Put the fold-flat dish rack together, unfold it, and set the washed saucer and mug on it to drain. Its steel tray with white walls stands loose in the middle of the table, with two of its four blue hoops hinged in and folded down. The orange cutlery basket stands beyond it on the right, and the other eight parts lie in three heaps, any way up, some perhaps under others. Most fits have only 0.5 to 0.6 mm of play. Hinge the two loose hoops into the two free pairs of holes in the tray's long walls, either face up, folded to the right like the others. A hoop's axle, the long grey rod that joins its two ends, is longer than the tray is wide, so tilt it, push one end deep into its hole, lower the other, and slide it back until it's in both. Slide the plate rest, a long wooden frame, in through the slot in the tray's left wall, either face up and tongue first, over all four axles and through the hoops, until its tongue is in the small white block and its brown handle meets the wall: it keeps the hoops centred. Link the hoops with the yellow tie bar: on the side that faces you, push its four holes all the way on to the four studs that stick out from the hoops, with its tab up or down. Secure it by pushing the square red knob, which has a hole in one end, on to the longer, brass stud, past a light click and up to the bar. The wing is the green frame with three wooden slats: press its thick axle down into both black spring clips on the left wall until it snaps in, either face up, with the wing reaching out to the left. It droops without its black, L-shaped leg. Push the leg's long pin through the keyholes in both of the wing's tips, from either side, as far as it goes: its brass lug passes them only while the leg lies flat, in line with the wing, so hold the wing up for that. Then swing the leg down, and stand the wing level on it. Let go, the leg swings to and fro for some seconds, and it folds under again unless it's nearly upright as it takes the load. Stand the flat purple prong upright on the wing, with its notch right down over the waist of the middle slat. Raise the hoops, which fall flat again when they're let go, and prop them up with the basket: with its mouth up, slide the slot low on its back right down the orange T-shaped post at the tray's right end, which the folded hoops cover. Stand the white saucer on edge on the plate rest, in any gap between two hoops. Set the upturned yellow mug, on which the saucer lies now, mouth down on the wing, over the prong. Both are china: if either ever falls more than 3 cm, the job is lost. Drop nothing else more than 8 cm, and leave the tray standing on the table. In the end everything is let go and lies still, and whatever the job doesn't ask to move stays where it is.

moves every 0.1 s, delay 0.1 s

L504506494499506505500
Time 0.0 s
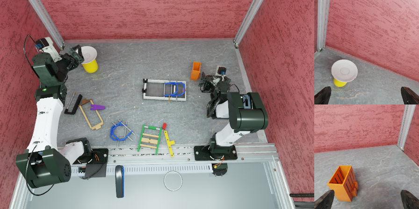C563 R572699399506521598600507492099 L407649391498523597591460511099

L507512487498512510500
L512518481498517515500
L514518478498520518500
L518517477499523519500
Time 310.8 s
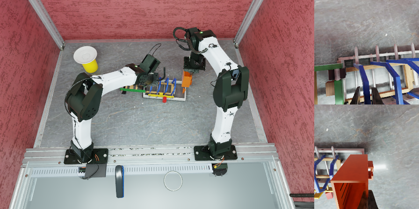C563 R542695393502600503600498492003 L493710396519586547597489480015

R485499484504502499498 L500502499
R488499487503502499498
R494497492504503499498
R498498495504503499498
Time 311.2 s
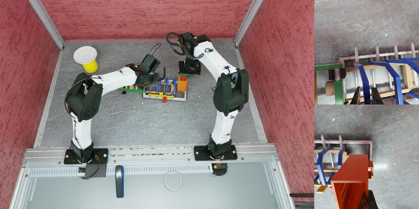C563 R537696389502600503600498493003 L493710396519586547597489480015

R500501496503503499498
R500503496503502499498
R499504497502501499498
R498504497
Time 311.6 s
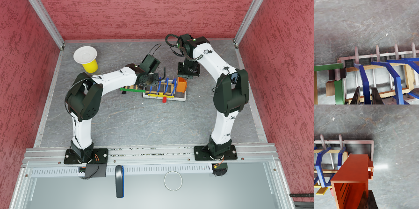C563 R536698388502600503600498492003 L493711396519586547597490480015

R498504497502501499498
R499503497
R500501496
R500499497
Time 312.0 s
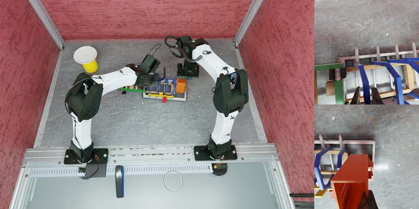C563 R536699388502600504600499492003 L493711396519586547597490480015

R501499496
R501499496
R501499496
R501498496
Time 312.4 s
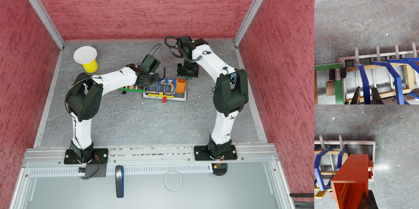C563 R536700388502600504600498492003 L493711396519586547597490480015

R501497498
R501496499
R501497500
hold
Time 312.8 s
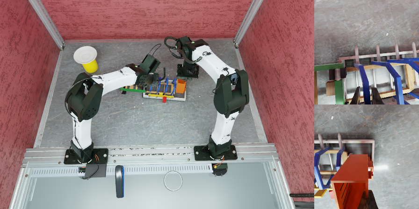C563 R536699388503600505600498491003 L493711396519586547597490480015

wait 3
R499501501
R499502502501500500498
R499502502
R499503502
R499502501
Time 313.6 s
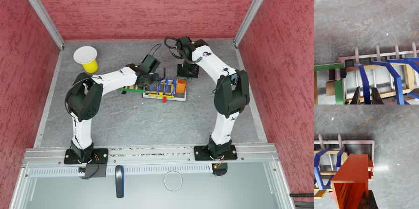C563 R536699388503600506600498491003 L493711396519586547597490480015

R499502501
R499503501
R499502501
R499503501
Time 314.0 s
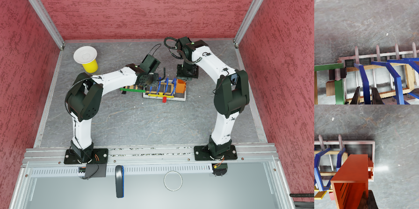C563 R536700388503600506600498491003 L493711396519586547597490480015

R499503501
R499503501499500499498
R499503501
R500503501
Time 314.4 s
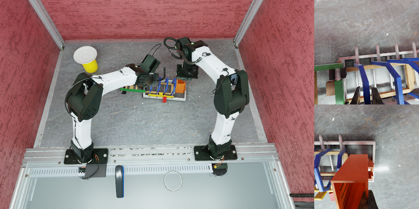C563 R535700388503600507600497491003 L493711396519586547597490480015

R500503501
R500503501
R500503501
R500503501
R500503501
R500502501
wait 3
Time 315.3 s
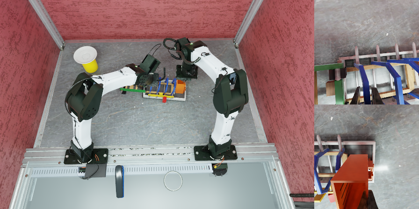C563 R535701388503600506600497491003 L493711396519586547597490480015

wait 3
R502498498
R504496496498500499498
R504494497
R504492498500500500498
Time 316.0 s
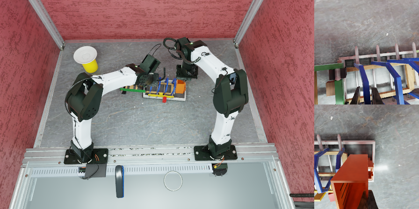C563 R536700388504600505600497491003 L493711396519586547597490480015

R503495499
R502498498
R502498498
R502497499
R502498499
R501498499
R501498499
R501498499
R501498499
R501498499
R501498499
R501498499
R501498499
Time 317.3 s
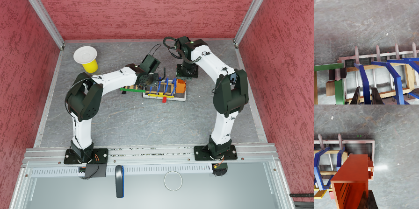C563 R536699388504600505600497491003 L493711396519586547597490480015

hold
hold
hold
hold
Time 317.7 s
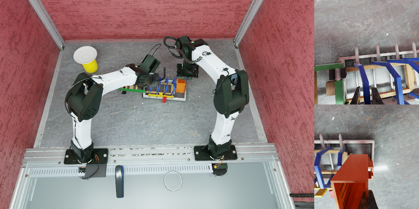C563 R536699387504600505600497491003 L493711396519586547597490480015

hold
R499502500
R499502501
R499502502
R499503502
R498503502
R498504502
R498505502
R498505502
R497505503
R495505503
R495506503
R495506504
R496506504
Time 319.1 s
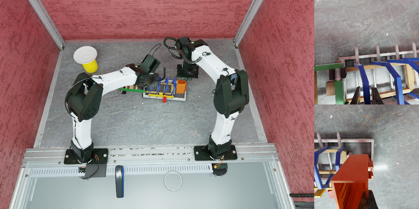C563 R536699387504600505600496491003 L493711396519586547597490480015

R496506504
R496506504
R497506504
R496505504
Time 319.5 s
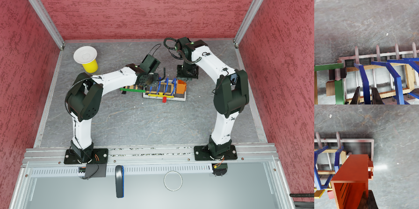C563 R536700387504600505600496491003 L493711396519586547597490480015

R496505504
R496504504
R497504503
R497504502
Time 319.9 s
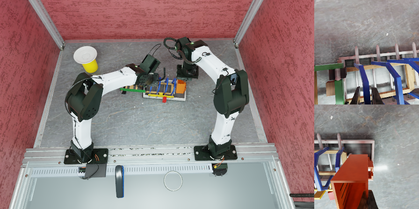C563 R536700388503600506600497491003 L493711396519586547597490480015

R498504501
R499504500
R499503500
hold
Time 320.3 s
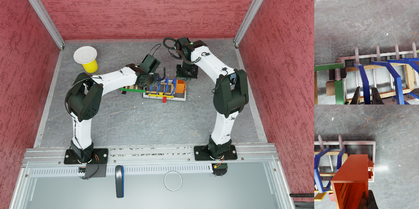C563 R535701388503600506600497491003 L493711396519586547597490480015

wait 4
R503497499
R505495497499500500498
R505493498
R505491498
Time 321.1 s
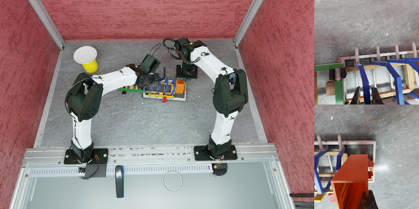C563 R535701388504600505600497491003 L493711396519586547597490480015

R503491499
R502491500
R502492501
R502493500
